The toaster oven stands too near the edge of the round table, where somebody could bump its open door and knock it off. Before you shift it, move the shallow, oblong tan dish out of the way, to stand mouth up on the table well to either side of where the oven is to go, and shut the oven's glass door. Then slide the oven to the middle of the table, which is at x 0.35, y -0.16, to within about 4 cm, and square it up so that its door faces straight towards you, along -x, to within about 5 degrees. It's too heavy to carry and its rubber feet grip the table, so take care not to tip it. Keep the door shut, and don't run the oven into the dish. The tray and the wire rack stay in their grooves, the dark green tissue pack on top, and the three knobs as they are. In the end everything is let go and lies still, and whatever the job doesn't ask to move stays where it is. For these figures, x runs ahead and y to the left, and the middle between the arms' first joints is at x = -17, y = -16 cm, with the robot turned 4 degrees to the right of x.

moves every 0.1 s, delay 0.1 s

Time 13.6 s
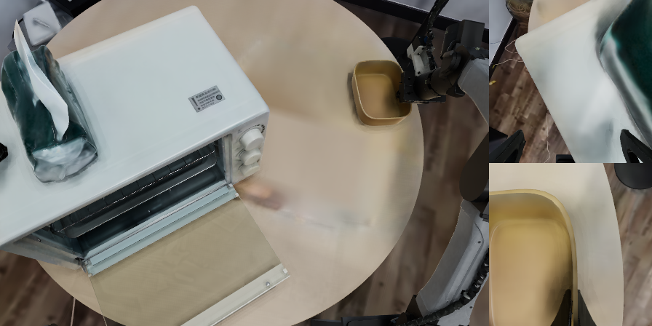C566 R601677374488590541599511505005 L411609300497589546600500505093

hold
R499502500500500501526
R499502500500500501526
R499502499499499501519
R499502499
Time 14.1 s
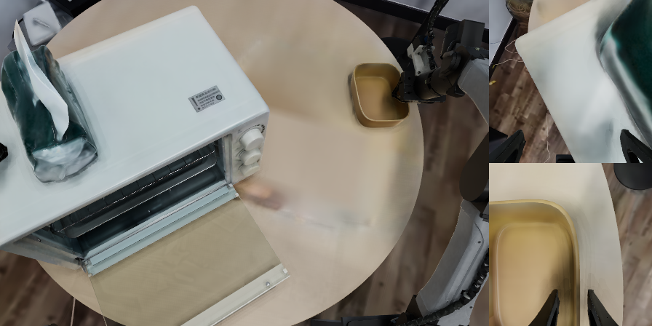C566 R601676374488590541599511505029 L411609300497589546600500505093

R499502498
R499502498
R502489493
R504476487
